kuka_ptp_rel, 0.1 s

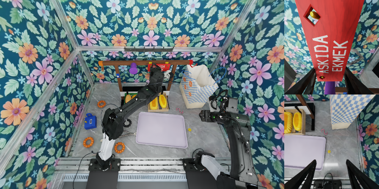R joints -13 55 69 -69 -8 -10, 232 -334 256, 56 0 -83, 0 -100 0, 75. L joints -44 116 113 5 -47 89, 498 -9 403, 100 5 2, 2 -2 -100, 60. Camera -127 72 901, 63 -1 -78, 0 -100 1

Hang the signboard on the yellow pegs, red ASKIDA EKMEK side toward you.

R: GRIP(75.2)
L: PTP_REL {A1 0.20, A2 0.53, A3 0.49, A4 0.17, A5 0.05, A6 0.12}
L: GRIP(55.4)
